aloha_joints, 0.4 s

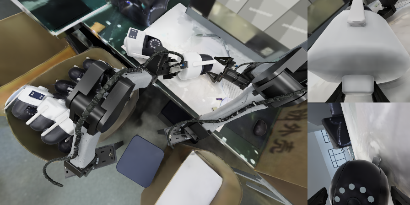R joints -64 123 74 -46 -73 4, 304 -482 71, 84 45 -30, -33 0 -94, 93. L joints -49 133 84 23 28 42, 333 -281 65, 16 -91 -39, -89 4 -45, 40. Camera 56 -6 558, 23 -18 -96, -26 -96 12
[-0.860, 2.328, 1.460, 0.408, 0.484, 0.739, 0.43, -1.109, 2.155, 1.298, -0.806, -1.267, 0.061, 0.99]

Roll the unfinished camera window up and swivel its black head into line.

[-0.865, 2.342, 1.443, 0.351, 0.478, 0.740, 0.26, -1.092, 2.211, 1.346, -0.908, -1.290, -0.035, 1.00]
